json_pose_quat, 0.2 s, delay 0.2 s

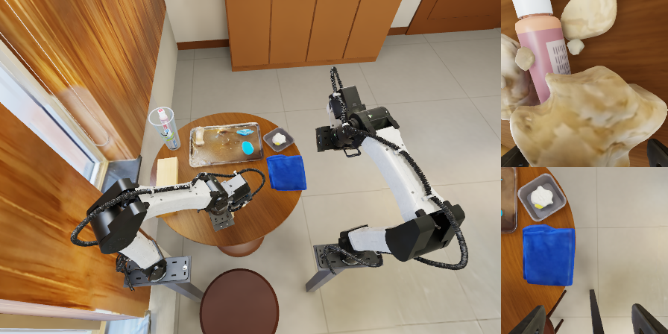R 284 -262 249, 47 0 -88, 0 -100 0, 69. L 179 109 42, 27 11 -96, -91 -28 -29, 91. Camera -193 2 900, 53 -2 -85, -7 -100 -3
{"right": {"position": [0.284, -0.262, 0.249], "rotation": [0.002, -0.970, 0.002, -0.243], "gripper": 0.069}, "left": {"position": [0.179, 0.109, 0.042], "rotation": [0.126, -0.797, 0.585, -0.075], "gripper": 0.091}}

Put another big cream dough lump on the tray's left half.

{"left": {"position": [0.185, 0.107, 0.038], "rotation": [0.118, -0.801, 0.580, -0.086], "gripper": 0.092}}
